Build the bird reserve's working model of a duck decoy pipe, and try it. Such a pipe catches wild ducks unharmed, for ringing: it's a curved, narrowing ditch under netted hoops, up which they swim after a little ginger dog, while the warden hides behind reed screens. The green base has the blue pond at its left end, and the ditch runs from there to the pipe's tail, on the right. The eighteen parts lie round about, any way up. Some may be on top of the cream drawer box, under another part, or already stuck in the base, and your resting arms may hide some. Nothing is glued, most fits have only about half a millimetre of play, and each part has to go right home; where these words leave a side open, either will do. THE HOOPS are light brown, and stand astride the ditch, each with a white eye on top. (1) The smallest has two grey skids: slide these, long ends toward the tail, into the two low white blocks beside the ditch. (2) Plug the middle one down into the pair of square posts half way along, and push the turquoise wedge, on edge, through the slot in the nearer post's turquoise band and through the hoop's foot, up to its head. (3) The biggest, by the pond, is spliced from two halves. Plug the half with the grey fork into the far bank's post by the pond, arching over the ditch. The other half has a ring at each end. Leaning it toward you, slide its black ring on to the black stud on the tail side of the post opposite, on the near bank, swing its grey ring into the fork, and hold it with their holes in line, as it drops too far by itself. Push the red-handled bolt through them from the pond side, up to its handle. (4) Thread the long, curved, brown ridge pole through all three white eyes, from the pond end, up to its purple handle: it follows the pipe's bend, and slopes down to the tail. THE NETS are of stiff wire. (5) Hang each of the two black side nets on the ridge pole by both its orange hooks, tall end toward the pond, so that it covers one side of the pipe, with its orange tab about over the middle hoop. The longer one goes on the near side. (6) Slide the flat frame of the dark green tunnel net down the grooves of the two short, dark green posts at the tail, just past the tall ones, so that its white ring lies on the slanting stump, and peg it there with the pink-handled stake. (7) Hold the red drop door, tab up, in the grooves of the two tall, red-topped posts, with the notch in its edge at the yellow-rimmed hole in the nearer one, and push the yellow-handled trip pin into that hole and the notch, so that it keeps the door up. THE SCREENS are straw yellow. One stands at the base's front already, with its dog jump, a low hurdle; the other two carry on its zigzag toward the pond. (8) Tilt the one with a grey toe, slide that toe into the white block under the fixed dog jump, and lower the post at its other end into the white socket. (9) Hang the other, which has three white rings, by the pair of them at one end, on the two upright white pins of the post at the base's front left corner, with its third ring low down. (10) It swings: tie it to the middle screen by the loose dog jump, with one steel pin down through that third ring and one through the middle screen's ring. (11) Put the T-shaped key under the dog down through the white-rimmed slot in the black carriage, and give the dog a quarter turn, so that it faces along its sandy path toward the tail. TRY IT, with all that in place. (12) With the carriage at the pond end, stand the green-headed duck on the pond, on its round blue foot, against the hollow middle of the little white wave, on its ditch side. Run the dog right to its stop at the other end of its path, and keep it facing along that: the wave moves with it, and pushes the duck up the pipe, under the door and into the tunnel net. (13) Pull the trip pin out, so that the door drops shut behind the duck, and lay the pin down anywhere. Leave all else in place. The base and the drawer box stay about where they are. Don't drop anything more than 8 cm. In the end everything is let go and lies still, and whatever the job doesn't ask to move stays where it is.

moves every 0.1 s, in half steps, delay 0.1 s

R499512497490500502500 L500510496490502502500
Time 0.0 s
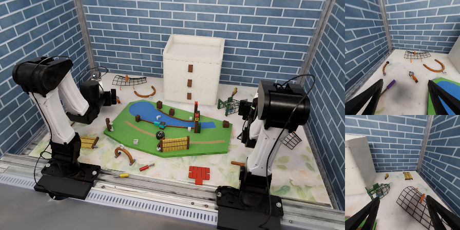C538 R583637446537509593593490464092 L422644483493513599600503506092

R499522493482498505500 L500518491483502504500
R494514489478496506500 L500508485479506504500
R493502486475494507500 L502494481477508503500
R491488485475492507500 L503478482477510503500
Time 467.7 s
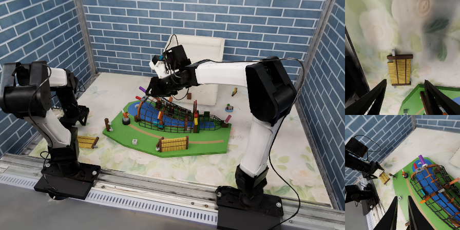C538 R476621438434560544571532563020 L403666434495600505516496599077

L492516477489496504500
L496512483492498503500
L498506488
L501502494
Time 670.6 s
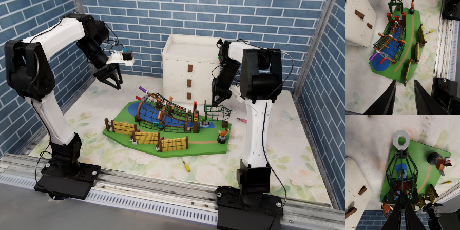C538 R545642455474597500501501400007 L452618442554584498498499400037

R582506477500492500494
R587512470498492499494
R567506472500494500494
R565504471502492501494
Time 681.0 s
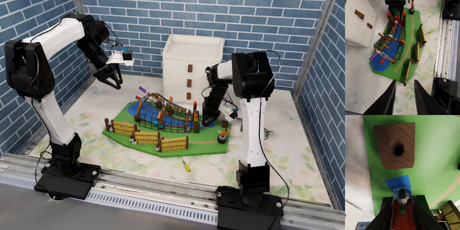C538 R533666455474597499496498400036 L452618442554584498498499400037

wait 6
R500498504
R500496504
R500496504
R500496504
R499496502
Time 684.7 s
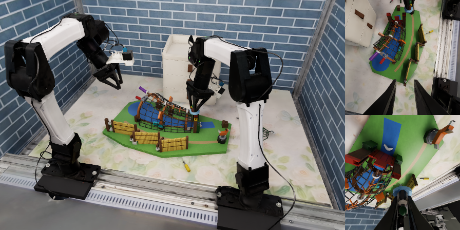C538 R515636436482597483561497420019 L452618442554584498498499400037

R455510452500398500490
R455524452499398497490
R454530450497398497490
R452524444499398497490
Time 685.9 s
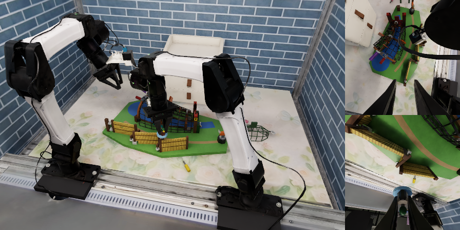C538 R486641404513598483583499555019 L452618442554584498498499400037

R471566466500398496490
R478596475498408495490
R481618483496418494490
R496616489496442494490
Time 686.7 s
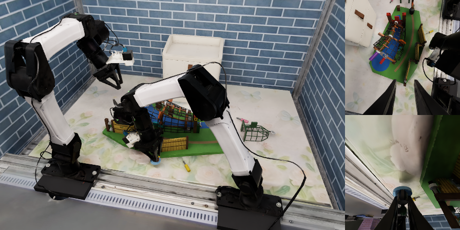C538 R483664396525596490538500592019 L452618442554584498498499400037

R510542498499494497490
R512534497498494495490
R512526497498494495490
R512518497498494495490
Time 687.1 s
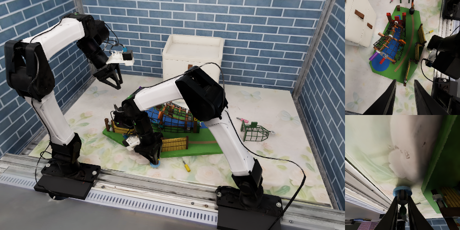C538 R483668396525596490538500593019 L452618442554584498498499400037

R512514497498494495490
R513512495498496495490
R513512495498496495490
R513512495498496495490
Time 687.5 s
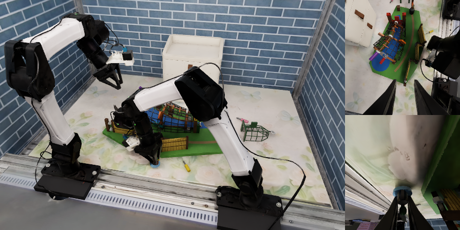C538 R483668397525596491537499593019 L452618442554584498498499400037

R511510496
R505504498
hold
hold
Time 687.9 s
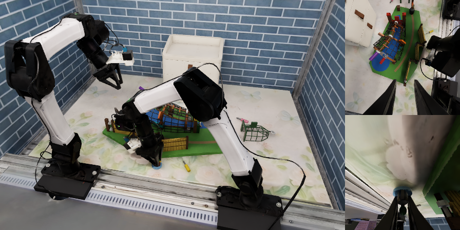C538 R484670396527596490535499594019 L452618442554584498498499400037

hold
R500500500500500500514
R500500500500500500512
R500500500500500500511
hold
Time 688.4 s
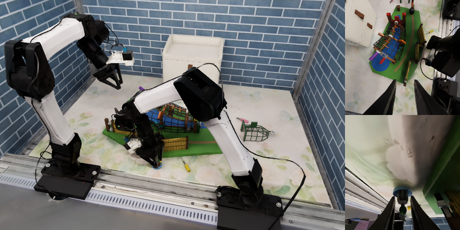C538 R484670396527596490535499594030 L452618442554584498498499400037

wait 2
R501484498499500497500
R504470495498500495500
R503444497497502492500
R498424499495502491500
R494398508497512497500
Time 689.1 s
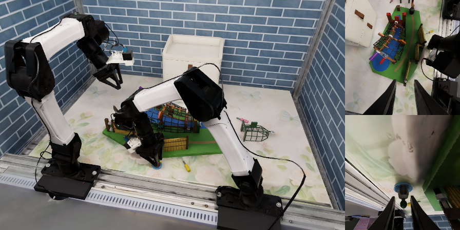C538 R484665396529595490535500594030 L452618442554584498498499400037

R496384514501520498500
R531392529501546503500
R560402541502568505500
R595424557502588505494
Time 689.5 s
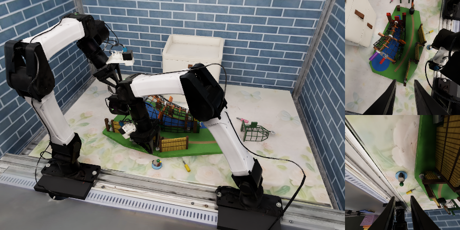C538 R483652401526596488546498589030 L452618442554584498498499400037

R604432562501596507494
R600444561500598509500
R590456563500598509500
R586462563500598509500
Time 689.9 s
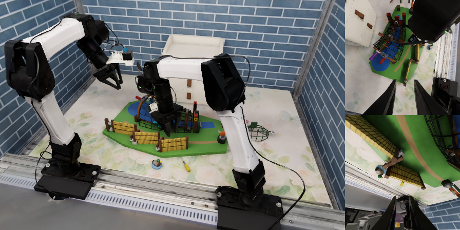C538 R500645414517596479582498557025 L452618442554584498498499400037

R586462563500598509500
R589460562502598510500
R592458559503600508500
R596458555503600508500
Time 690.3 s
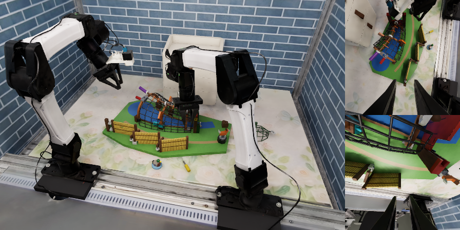C538 R516643427504597474599499511025 L452618442554584498498499400037

R598458551504600506500
R603456545504598506500
R604454541507598505500
R609452534507598505500
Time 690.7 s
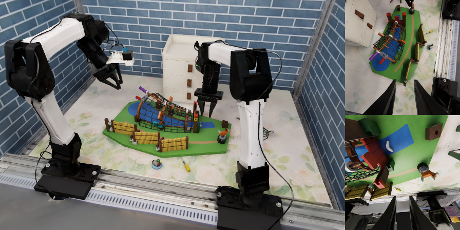C538 R532642435493596474595498468025 L452618442554584498498499400037

R612452529507600505500
R616454524507600505500
R618456519507598503500
R622458516507598503500
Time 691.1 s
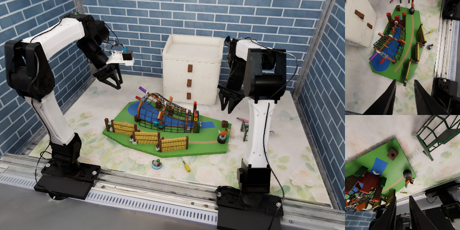C538 R555640440481596480563496423025 L452618442554584498498499400037

R624458515508596501500
R633474525515592500500
R637490535522588499500
R599530528518566499500
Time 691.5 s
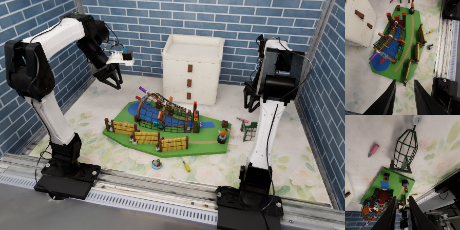C538 R578639442476597492521497402025 L452618442554584498498499400037

R558566517513548501500
R512572503503526503500
R488554502502514505500
R494518513508510501500
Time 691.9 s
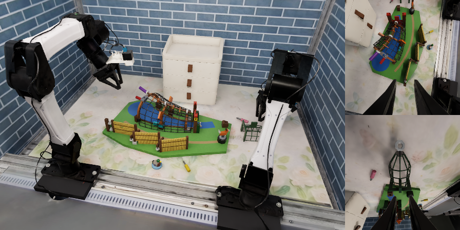C538 R584650440474596495504496400025 L452618442554584498498499400037

R497502516508508501500
R499492517509506500500
R498490514508506501500
R500490511506506501500
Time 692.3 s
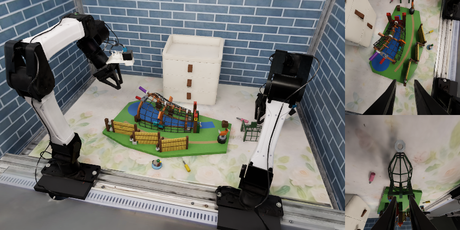C538 R584652441474597496503497400025 L452618442554584498498499400037

R498490510506506501500
R499490506504504500500
R498490504
R499490502
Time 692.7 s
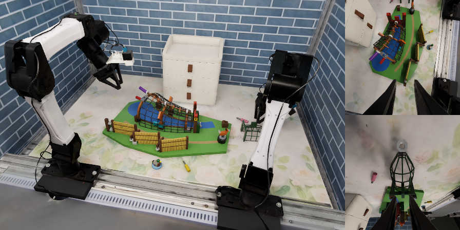C538 R584652441474596498501498400025 L452618442554584498498499400037

R499490502
R499490502
R501492503
R502494501
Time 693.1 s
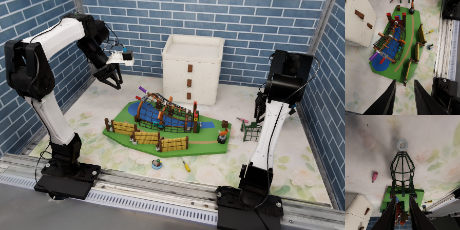C538 R584651442474596499500499400025 L452618442554584498498499400037

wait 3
R498512504502500501500
R495522507503502499500
R494530508
R493528506
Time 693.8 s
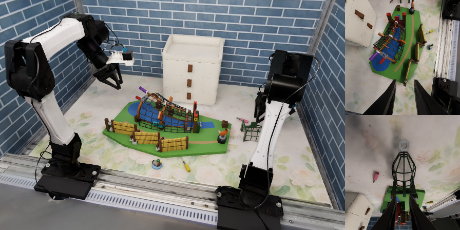C538 R583652442474597500500500400025 L452618442554584498498499400037

R494524504
R494524499
R492526494
R490526493498500504500
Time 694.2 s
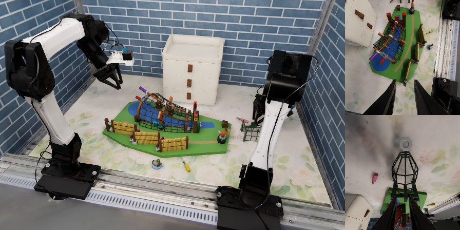C538 R583655442475597500500500400025 L452618442554584498498499400037

R492522494
R493520495
R494516498
R496510498
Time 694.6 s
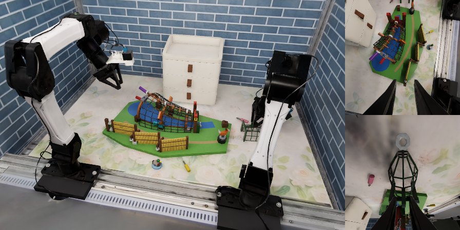C538 R582657442474596500500500400025 L452618442554584498498499400037

R496508498
R497508497
R495508496
R497506497
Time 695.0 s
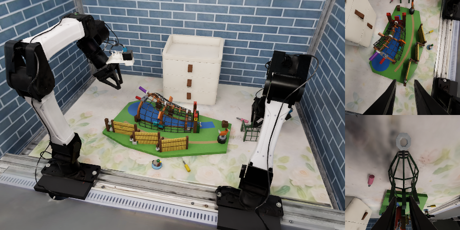C538 R582658442473596500500500400025 L452618442554584498498499400037

hold
hold
hold
R498500499498500499475
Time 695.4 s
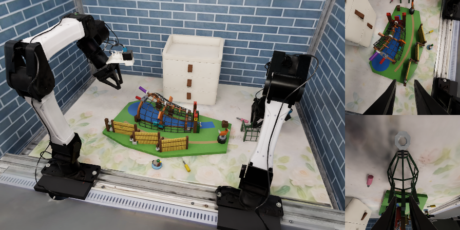C538 R581658442473596500500500400025 L452618442554584498498499400037

R498500499498500499475
R500500500498500499491
R501500498498502499495
R503500499498502499495
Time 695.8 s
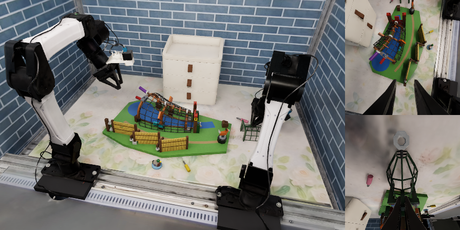C538 R581658442473596500500500400007 L452618442554584498498499400037

R503500499498500499495
hold
hold
hold
hold
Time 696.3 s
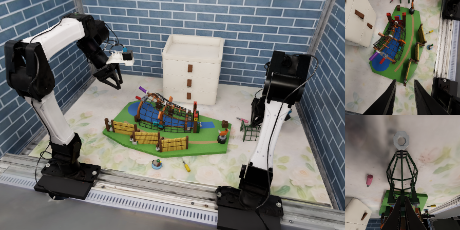C538 R581658441473596500500500400007 L452618442554584498498499400037

hold
hold
hold
hold
hold
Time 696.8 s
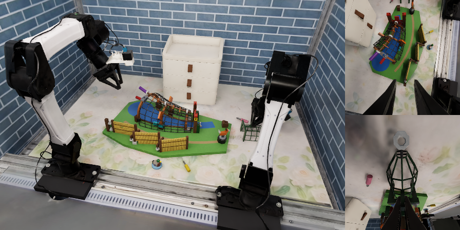C538 R581658441473596500500500400007 L452618442554584498498499400037

hold
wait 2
R497486492495500502495
R492470483492500503495
R483442495492504503495
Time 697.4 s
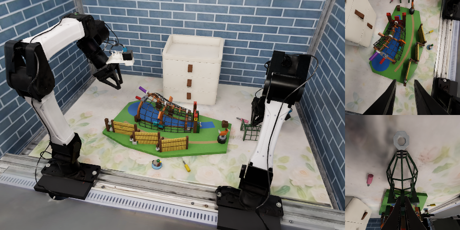C538 R581656442473596499500499400007 L452618442554584498498499400037

R472422505495510502495
R450422520497508501494
R433436523496508500494
R422448523496506500495
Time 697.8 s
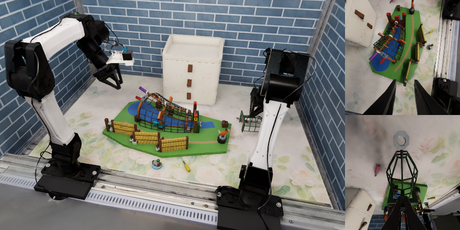C538 R576646446473596499499499400007 L452618442554584498498499400037

R442462514496506500494
R442468512496508500495
R437470510495508502495
R426466516495508502494
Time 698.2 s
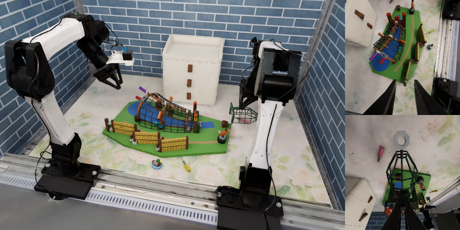C538 R566639450474597499499499400007 L452618442554584498498499400037

R437474514495506502494
R438478508495506502495
R435482504493508501494
R426476505493508501494
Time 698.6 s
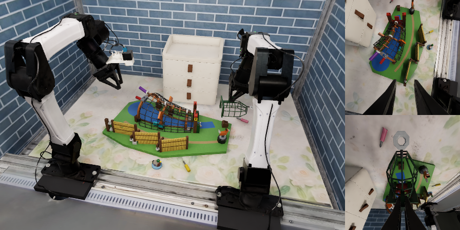C538 R555634452474597500499500400007 L452618442554584498498499400037

R436480507495506502494
R434488511499504502495
R433498514503504503495
R428500519506502502494
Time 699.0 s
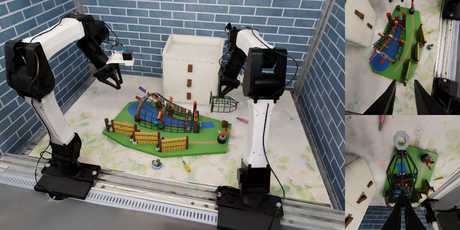C538 R544630454474597500500500400007 L452618442554584498498499400037

R440520518
R461536514503502503494
R485540509
R493542506
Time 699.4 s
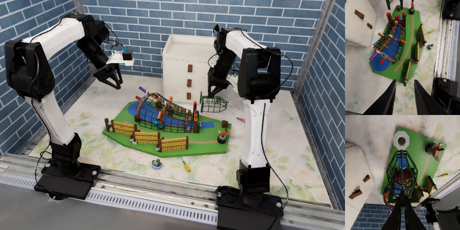C538 R536632455474596501503502400007 L452618442554584498498499400037

R492538508
R491538507
R493530506
R494524504
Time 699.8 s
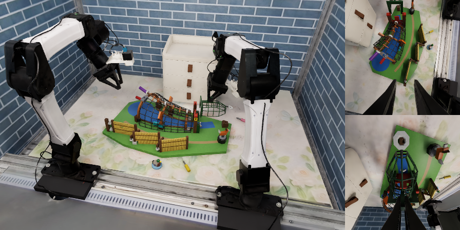C538 R536637455474596501502501400007 L452618442554584498498499400037

R493522501499502502495
R493524497
R492524494
R491528492496502500495
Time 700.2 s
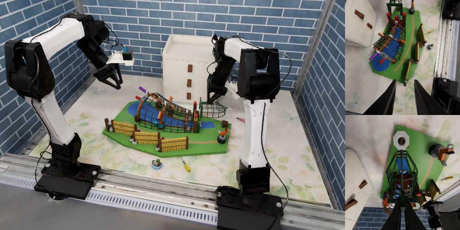C538 R536639455474596501502501400007 L452618442554584498498499400037

R492520494
R492512499
R494512499
R496510498
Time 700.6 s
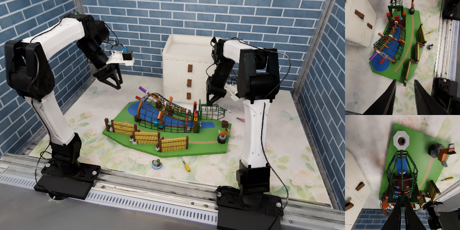C538 R535641454474596500501500400007 L452618442554584498498499400037

R496512498
R496510498
R496510498
R496508498
R498504499
hold
